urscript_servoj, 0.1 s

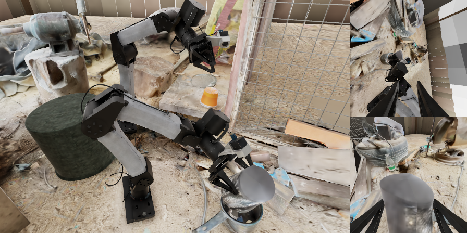R joints -4 69 34 1 55 30, 292 -388 196, 42 -85 -32, -90 -44 -2, 94. L joints -41 96 119 -51 30 -54, 282 -124 437, 25 -88 -41, -24 -47 85, 37. Camera 1 -685 695, 22 77 -59, 96 -28 0
servoj([-0.0663, 1.1995, 0.5917, 0.0161, 0.9616, 0.5218]) # right
rq_move(1) # right
servoj([-0.7126, 1.6783, 2.0751, -0.8895, 0.5215, -0.9496]) # left
rq_move(155) # left

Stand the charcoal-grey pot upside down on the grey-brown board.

servoj([-0.0357, 1.2358, 0.5432, 0.2104, 1.1065, 0.4869]) # right
rq_move(31) # right
rq_move(158) # left
